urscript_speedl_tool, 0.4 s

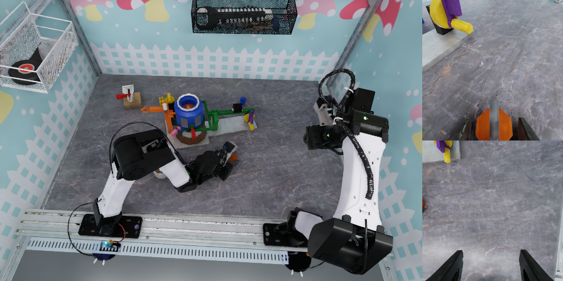R 326 615 420, -5 87 49, 100 1 9, 55. L 91 827 470, 69 38 61, 66 0 -75, 44. Camera 845, 1 83 56, 100 -1 0

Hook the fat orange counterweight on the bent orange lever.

speedl(in_tool([0.000, 0.000, 0.000, 0.00, 0.00, 0.00]), a=5) # right
rq_move(102) # right
speedl(in_tool([0.000, 0.001, -0.001, 0.00, 0.00, 0.00]), a=5) # left
rq_move(130) # left
